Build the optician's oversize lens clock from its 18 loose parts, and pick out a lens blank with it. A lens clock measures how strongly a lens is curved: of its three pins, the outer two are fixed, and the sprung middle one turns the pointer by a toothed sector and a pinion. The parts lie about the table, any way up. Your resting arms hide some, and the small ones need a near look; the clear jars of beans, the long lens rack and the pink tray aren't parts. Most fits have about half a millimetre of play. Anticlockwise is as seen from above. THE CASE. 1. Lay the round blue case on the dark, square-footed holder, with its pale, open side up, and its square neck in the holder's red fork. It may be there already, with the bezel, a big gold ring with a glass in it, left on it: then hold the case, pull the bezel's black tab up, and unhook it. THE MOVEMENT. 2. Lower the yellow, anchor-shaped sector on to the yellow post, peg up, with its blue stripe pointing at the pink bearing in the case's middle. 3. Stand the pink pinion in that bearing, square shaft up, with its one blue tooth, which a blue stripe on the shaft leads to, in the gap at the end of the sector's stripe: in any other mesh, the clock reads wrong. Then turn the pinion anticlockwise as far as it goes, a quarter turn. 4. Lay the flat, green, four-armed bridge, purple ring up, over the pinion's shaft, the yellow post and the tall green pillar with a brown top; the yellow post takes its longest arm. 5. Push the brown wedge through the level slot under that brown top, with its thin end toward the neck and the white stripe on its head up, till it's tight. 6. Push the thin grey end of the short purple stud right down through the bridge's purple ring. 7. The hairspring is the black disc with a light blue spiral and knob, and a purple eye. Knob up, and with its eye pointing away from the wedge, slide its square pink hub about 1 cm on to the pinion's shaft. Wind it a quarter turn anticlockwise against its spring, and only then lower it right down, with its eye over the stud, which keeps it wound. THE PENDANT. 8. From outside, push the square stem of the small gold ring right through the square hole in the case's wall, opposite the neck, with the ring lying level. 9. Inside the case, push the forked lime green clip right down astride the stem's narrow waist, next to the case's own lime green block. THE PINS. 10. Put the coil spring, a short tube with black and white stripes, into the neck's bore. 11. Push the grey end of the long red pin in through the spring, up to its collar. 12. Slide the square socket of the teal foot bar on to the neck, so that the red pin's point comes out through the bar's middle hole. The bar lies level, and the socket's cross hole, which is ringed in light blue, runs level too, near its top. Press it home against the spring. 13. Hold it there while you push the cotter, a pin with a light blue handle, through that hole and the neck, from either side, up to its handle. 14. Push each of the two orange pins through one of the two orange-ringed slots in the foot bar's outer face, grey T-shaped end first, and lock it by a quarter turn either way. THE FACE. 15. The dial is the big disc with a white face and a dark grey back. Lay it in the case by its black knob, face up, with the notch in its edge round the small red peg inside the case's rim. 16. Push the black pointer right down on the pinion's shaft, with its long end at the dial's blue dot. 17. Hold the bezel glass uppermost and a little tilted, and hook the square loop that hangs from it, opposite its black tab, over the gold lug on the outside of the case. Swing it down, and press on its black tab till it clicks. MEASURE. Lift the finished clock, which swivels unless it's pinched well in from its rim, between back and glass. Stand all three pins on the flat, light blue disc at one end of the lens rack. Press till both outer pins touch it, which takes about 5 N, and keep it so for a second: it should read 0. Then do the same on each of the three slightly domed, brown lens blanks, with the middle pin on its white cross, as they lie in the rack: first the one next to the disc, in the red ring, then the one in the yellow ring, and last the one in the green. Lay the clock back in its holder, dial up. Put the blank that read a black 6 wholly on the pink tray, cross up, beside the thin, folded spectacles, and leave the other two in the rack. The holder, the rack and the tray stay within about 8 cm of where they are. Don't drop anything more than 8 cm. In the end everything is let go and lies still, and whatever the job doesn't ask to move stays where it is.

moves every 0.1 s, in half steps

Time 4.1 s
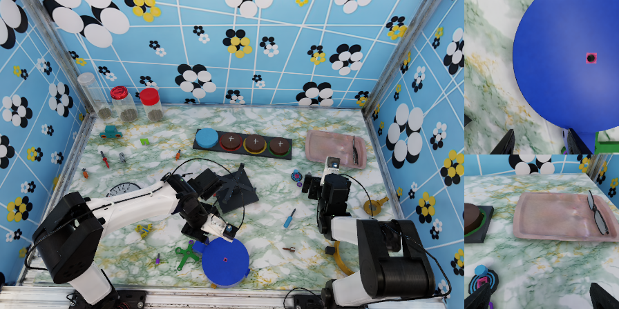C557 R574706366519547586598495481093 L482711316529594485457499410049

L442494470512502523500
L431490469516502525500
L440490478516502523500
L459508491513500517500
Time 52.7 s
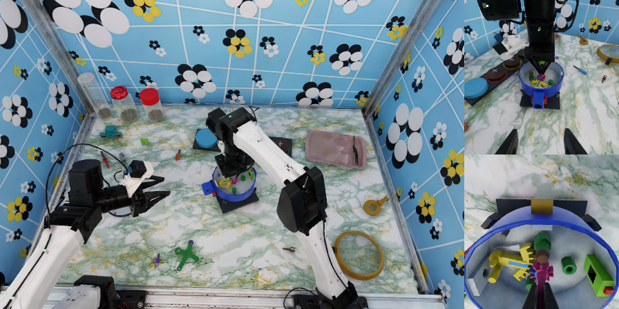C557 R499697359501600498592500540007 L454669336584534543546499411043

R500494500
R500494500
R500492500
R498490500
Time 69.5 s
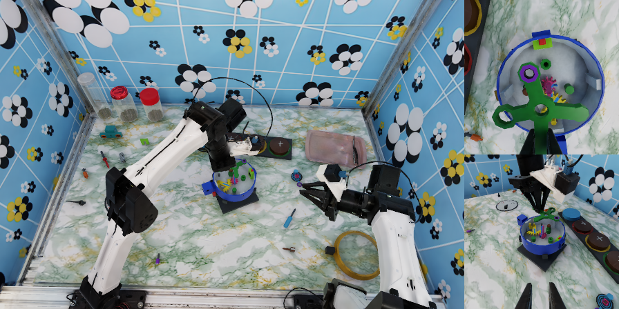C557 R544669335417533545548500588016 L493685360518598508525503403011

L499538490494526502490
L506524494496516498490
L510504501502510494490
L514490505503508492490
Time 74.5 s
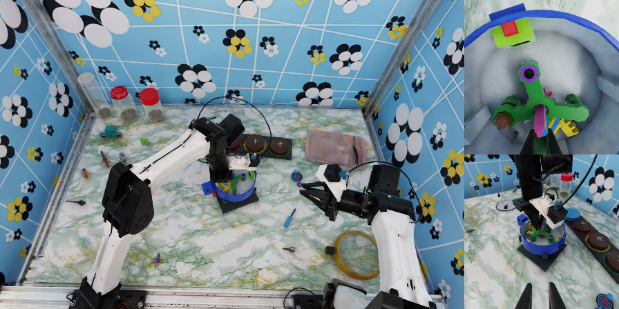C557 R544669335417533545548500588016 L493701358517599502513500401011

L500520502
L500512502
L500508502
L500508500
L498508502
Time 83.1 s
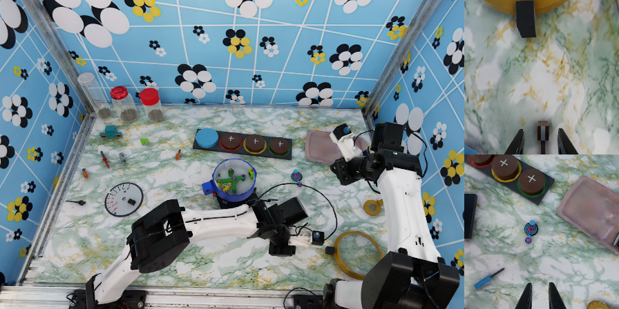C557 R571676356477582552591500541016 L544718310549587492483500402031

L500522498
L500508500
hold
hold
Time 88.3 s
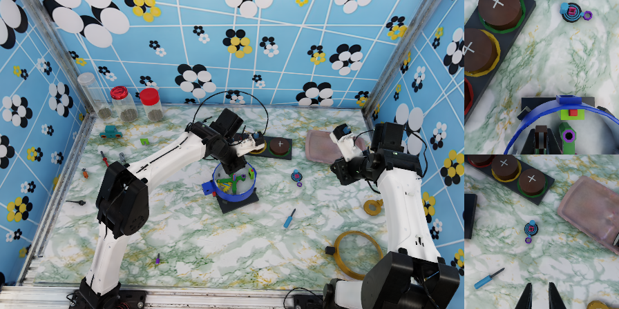C557 R571676356477582552591500541016 L506697370546587519538500408010

L500518502
L498516502
L500510502
L500504504
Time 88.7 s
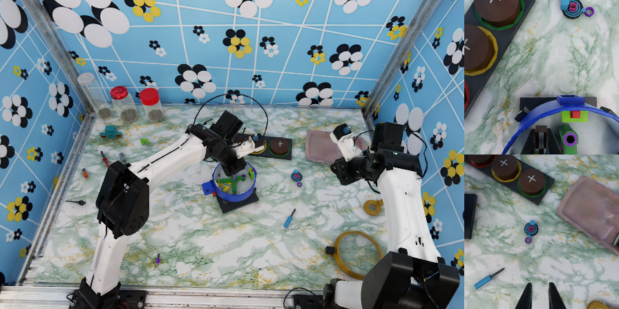C557 R571676356477582552591500541016 L506699370545587519538500408010

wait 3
L498504502
L496506502
L496506500
L496506500
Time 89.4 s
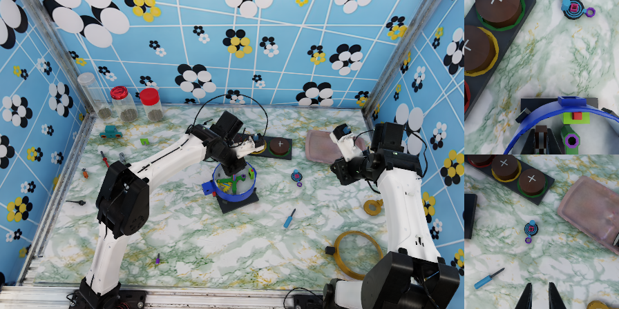C557 R571676356477582552591500541016 L506699370546587519539500408010

L496504500
L496502502
L496502502
L496502500
hold
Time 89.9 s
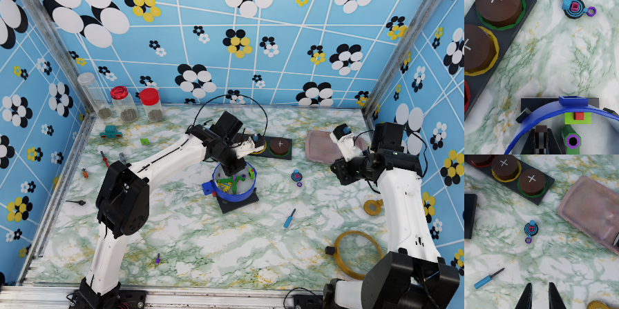C557 R571676356477582552591500541016 L506700370546587519539500408010

hold
hold
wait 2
L494500496
L492498495
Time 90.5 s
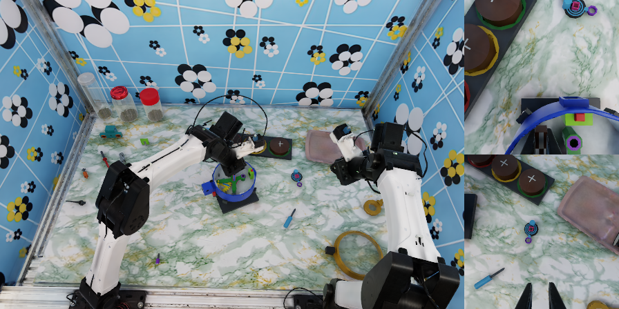C557 R571676356477582552591500541016 L506700370546587519538501408010

L490496495
L487494493
L481490491
L475488488
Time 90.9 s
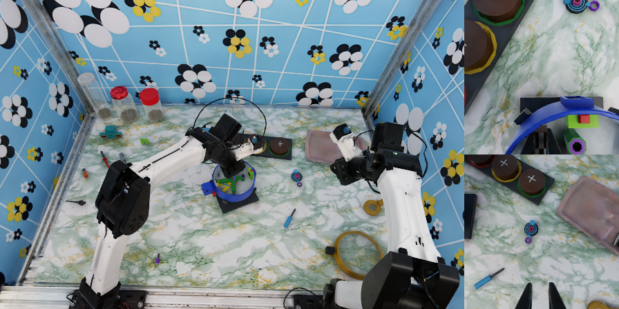C557 R571676356477582552591500541016 L505702370546587519538501408010

L473482486
L469480484
L469480486
L469482484
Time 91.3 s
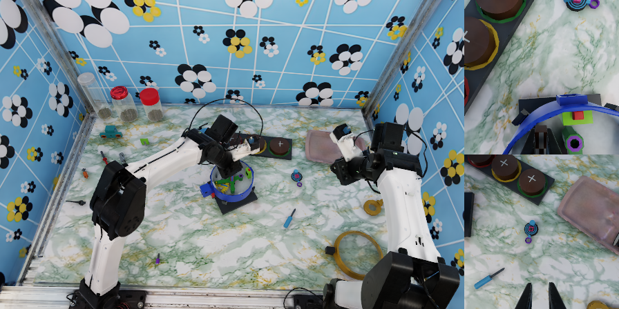C557 R571676356477582552591500541016 L503702370546586520538501408010

L469484482
L473484482
L477484484
L483484485494500502491
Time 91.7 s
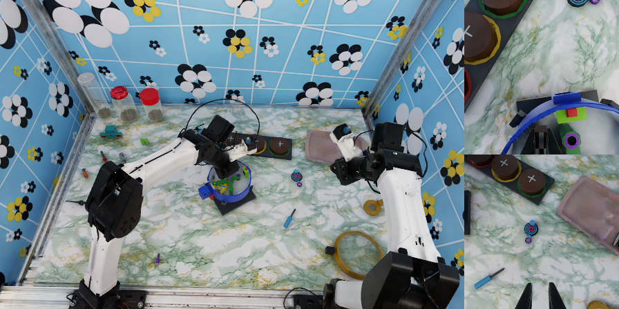C557 R571676356477582552591500541016 L501702369546586521538502408010

L485484485
L485484485
L487484487
L491486489
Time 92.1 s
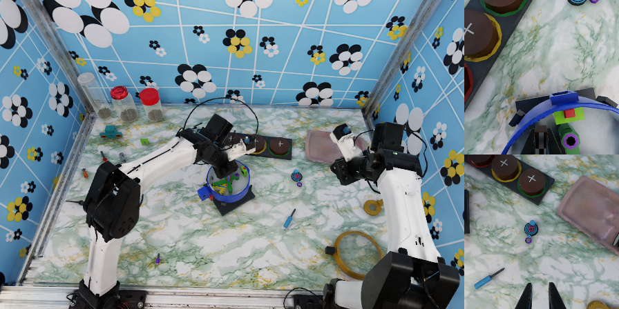C557 R571676356477582552591500541016 L499700369546587520539501408010

L497492490
L504498496
L504500498
L504500498
L504500498
L504500498
L504500498
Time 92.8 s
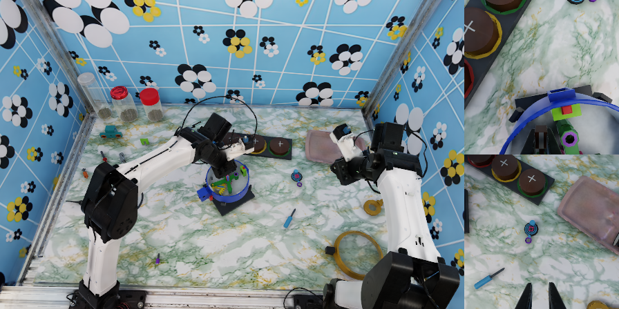C557 R571676356477582552591500541016 L499699368546587520539500408010

L504500498
L504502500
L504502500
L504502500
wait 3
R480508500509494507500 L502504502
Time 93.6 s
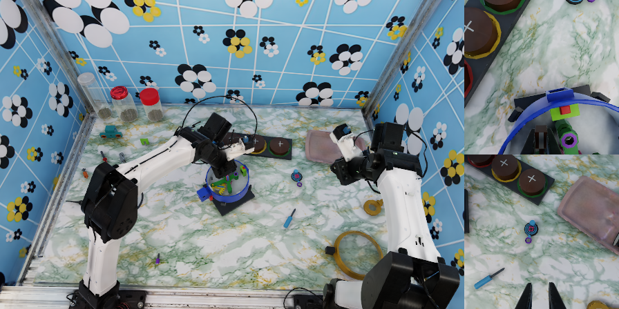C557 R571676356476582552591500541015 L499699368546587519539500408010

R460516497515486515500 L502504504
R419534494530472528500 L502506504
R387536495545462537500 L504506504
R362534500560452546500 L504508504
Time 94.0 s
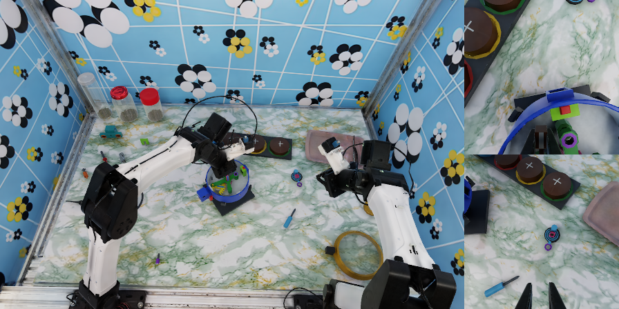C557 R560686352460574554585508552015 L499699368546587519539500408010

R350522511570448551500 L504508504
R351510517574450555500 L506508506
R355498519578450556500 L508508505
R375484522572456553500 L509508507
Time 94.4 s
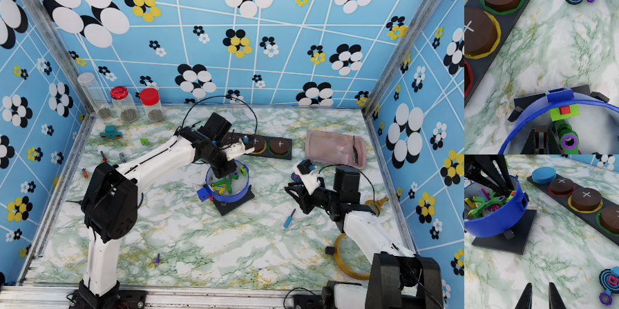C557 R538697351432547555567512573015 L499699368546587519538500408010

R389478520570462549500 L511510507
R409470513561468541500 L513510509
R424464506555474536500 L515512509
R450454502544484525500 L515512509
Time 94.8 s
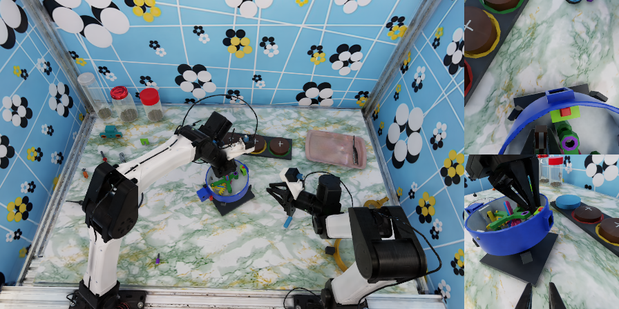C557 R525701352417525551554508584015 L499698368545588518538499408010

R476446502535492517500 L513512511
R494446502527498510500 L513512511
R498466498515498507500 L513512511
R500482494506500506500 L513510511
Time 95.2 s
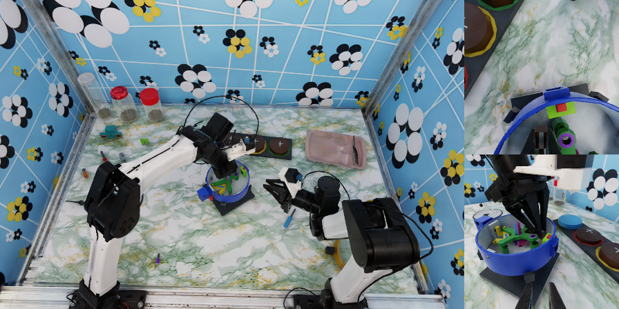C557 R523695353415515551551500586015 L499700367544588516538498408010

R500490494 L511502513506498498491
R502494496 L511494513508498495491
L509494513508498497491
L505496512
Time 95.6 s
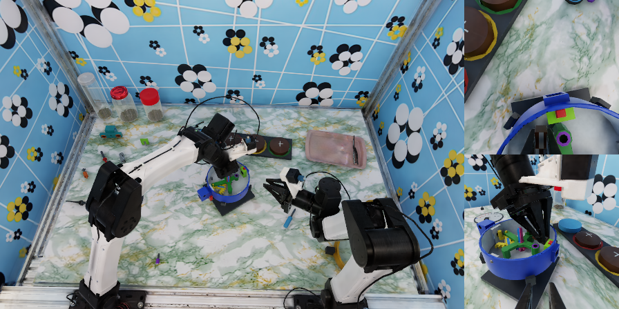C557 R523694353415512551551499586015 L500700368545587518539499408010

L501498508
R502504498 L498500504
hold
hold
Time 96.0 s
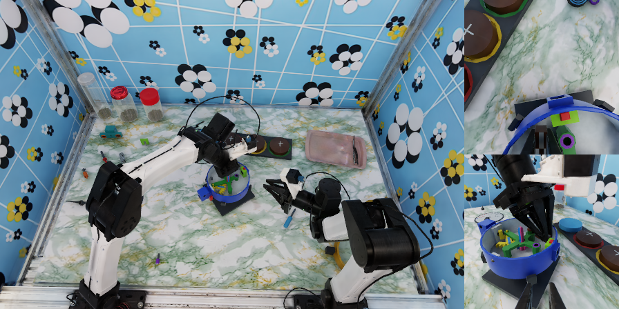C557 R523694353415513551551500586015 L501700369545587520539501408010

hold
hold
L498498500500496500491
L494494502500492500491
L490494505500482500491
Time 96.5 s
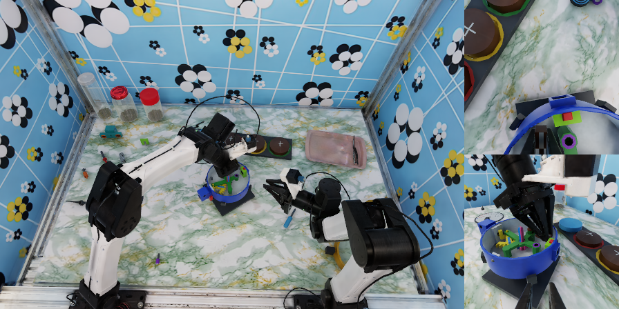C557 R523694352415513551551500586015 L500700370544587521541501409010

L486494505500472498491
L486494505502472498491
L486492501502472500491
L490480501504482498491
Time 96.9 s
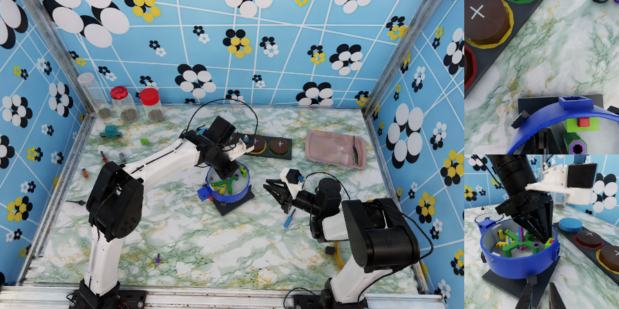C557 R523694352415513551551500586015 L499703370540588525552500415010

L492472501506488496491
L492472499504494496491
L492474497504496498491
L494474496
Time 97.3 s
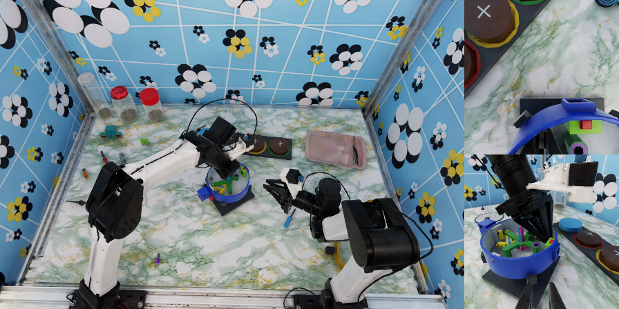C557 R523694352415513551551500586015 L499703371540588526555500416010

L494474496
L494478496
L496486496
L496500496
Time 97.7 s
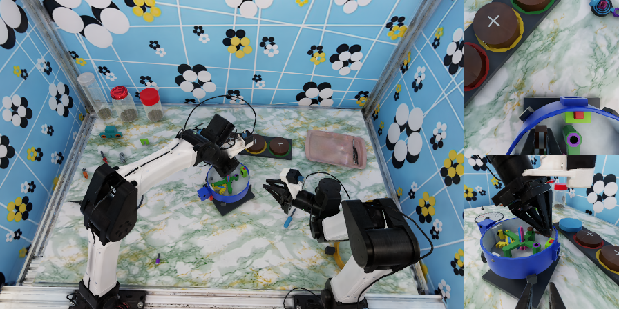C557 R523694352415513551551500586015 L499698371541586529556502417010

L496508496
L498510498
L498504500
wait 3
L496502498
L494504496
L492504495
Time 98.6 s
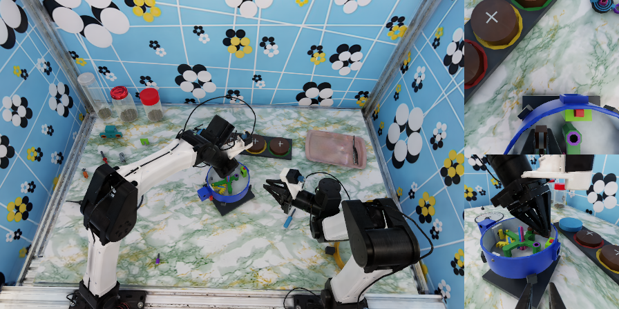C557 R523694352415513551551500586015 L498699370540587528556501417010

L489502493
L485502489
L481502485
L479504484
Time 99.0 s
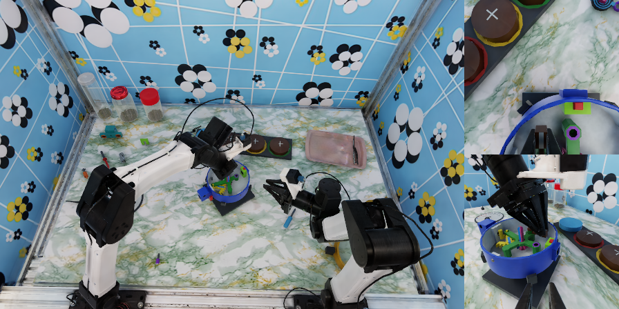C557 R523694352415513551551500586015 L497699369540587529556502417010

L481504483
L483504485
L481502483
L481504483
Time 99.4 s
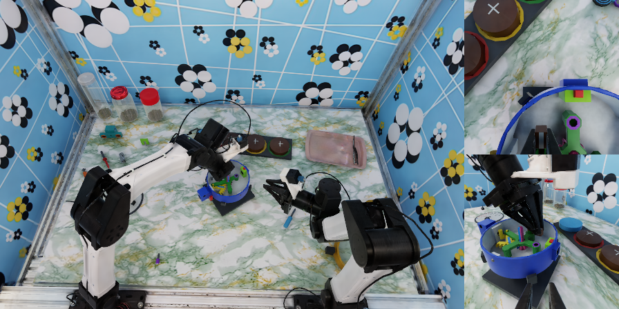C557 R523694352415513551551500586015 L495699368541586530556502417010

L483504483
L487504487
L487504489
L487506489494502502491
